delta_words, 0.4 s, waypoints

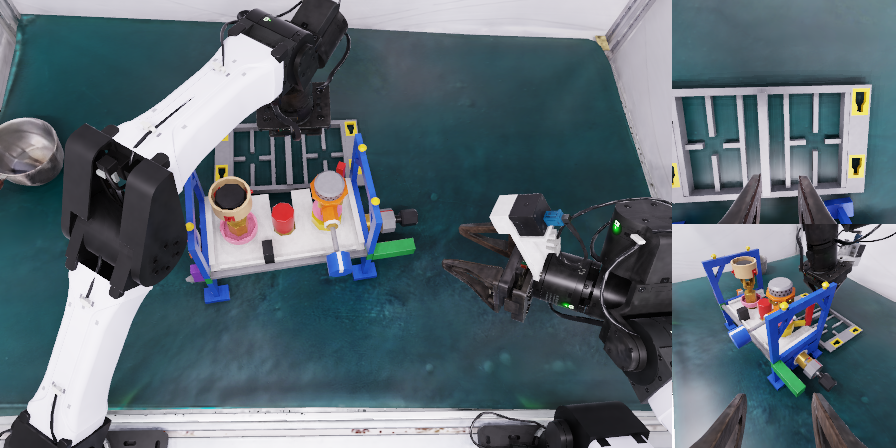R 174 534 235, -82 35 45, 49 5 87, 49. L -31 635 483, 3 95 31, 100 -4 4, 24. Camera 724, 4 90 44, 100 -5 0

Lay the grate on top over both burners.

R right 0 tipaway 0 open 1 L left 12 down 33 away 3 tipnear 3 ccw 2 tipleft 2 open 1
